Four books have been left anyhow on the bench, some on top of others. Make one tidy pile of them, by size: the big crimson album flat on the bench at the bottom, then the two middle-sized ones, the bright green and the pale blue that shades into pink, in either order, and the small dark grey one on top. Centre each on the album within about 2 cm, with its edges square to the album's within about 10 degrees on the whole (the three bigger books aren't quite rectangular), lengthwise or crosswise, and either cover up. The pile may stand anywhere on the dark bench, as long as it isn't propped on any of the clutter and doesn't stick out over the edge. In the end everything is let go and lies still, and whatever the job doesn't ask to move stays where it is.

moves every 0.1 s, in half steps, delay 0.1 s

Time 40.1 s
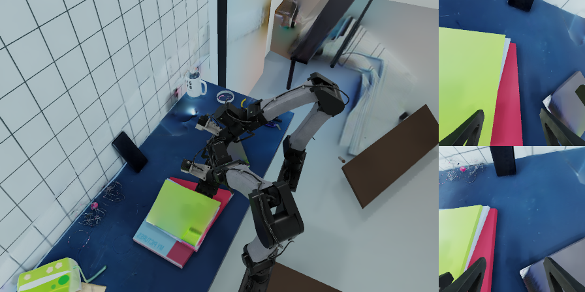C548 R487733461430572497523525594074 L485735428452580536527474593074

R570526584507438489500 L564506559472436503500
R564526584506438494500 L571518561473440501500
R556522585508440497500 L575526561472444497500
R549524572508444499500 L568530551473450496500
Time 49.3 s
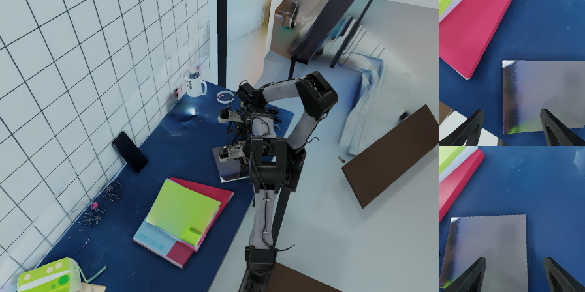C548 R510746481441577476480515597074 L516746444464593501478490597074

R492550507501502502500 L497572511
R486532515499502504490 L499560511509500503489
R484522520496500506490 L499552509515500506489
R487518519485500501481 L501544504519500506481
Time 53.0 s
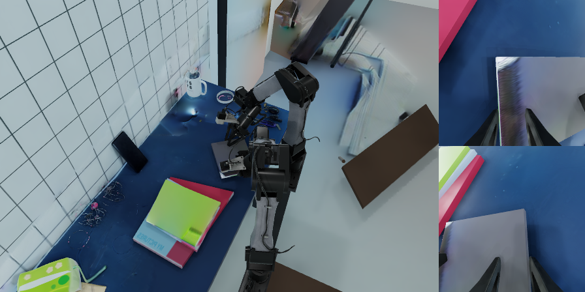C548 R506751483440569461480534592037 L516753449459586530480459589036

R516432421465500489500 L474386530530500507500
R508442409466502488500 L463406508525506506500
R489458386469510489500 L438412491531518504500
R478476370468516487500 L423420484537528504500
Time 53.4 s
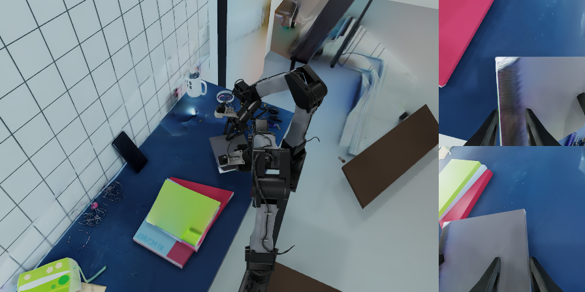C548 R504739479438569463479532593037 L512742444460586531482459589036

R462490361471524489500 L406432472538540506500
R443490367475530494500 L403430482543550509500
R428484372477538499500 L403432486544558513500
R415476379478542505500 L406434489545566515500
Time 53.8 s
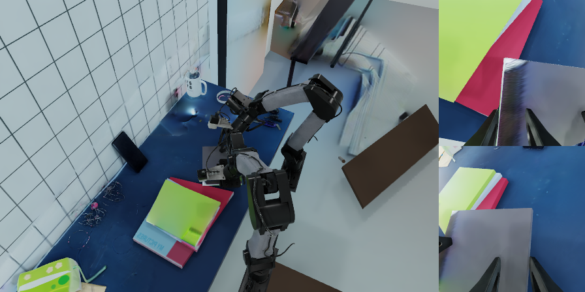C548 R498739461437570466487533593037 L497741424466589531488464592036

R398464378478546509500 L415444486542572511500
R382448379478550516500 L423456479537578509500
R379446376477552518500 L426458480538580506500
R371432372475554525500 L429460482537584504500
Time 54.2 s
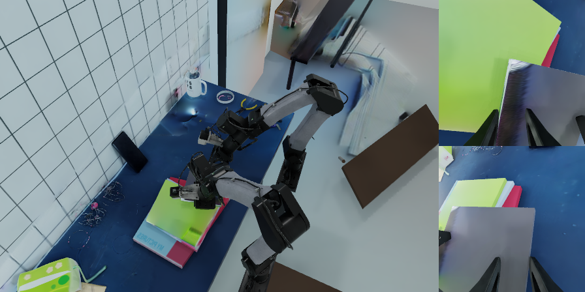C548 R488741441434572478506534594037 L479741406474590536500463593036

R371428372478554528500 L437466481539582502500
R373432374478554528500 L439470482540580499500
R384436385476548529500 L460474494539572497500
R396438396476540529500 L479478507539566496500
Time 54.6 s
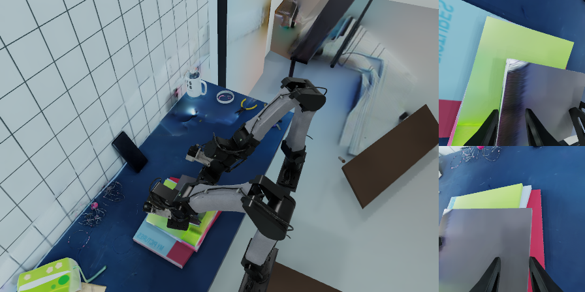C548 R476742424432573495528532591037 L462741390485589543517460590036

R417442422478530528500 L508480531538554494500
R432442436478518528500 L525482544537544492500
R444442447479508526500 L539482554534534489500
R449440448479502526500 L538480557534526487500
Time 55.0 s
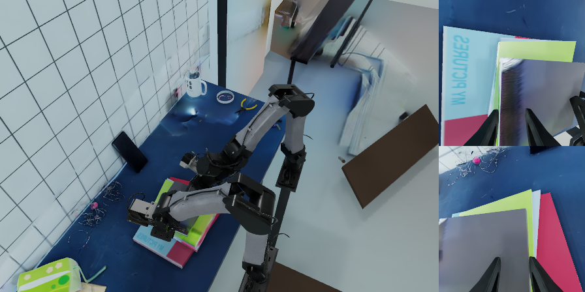C548 R470743418430571506541533585037 L456741385491588547533458584036

R448438446479498526500 L534480556532520487500
R449440443479494524500 L533480554532516487500
R449440441480494523500 L530480553532514487500
R451440441480492523500 L530480553532514487500
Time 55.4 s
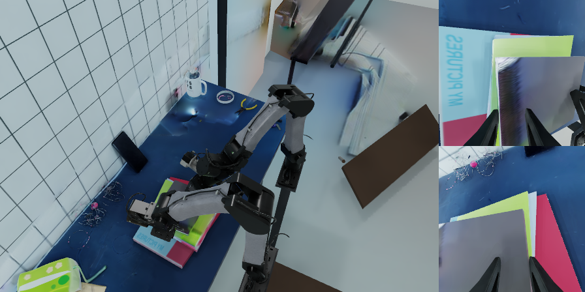C548 R470743419430571508543533584037 L457741385493587548536457583036

R451440441480492523500 L530480553532514487500
R451442441480492523500 L530480553532514487500
R451442441480492523500 L530482553532514487500
R451448434477492527500 L525492555532516489500
R451456428474494530500 L519504557534516493500
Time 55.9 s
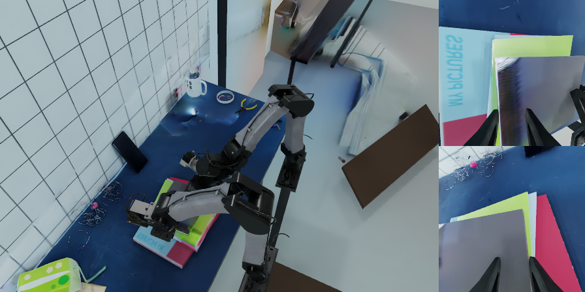C548 R470742419430571508544533584037 L457741385493587548537457582036

R453464429473498528500 L517510558534520493500
R455470429473500528500 L518512559533522491500
R460474431473500528500 L524514559532522489500
R461476433473500528500 L530512559532522489500
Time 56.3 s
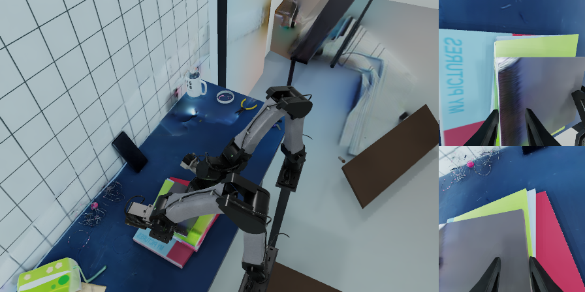C548 R470745418430571511546533582037 L455745385494587548539457582036

R460474436473496528500 L536510558532520489500
R458472436473494528500 L540512556534518487500
R458470436475492525500 L542510556533516485500
R460470436474490523500 L544510555530514484500
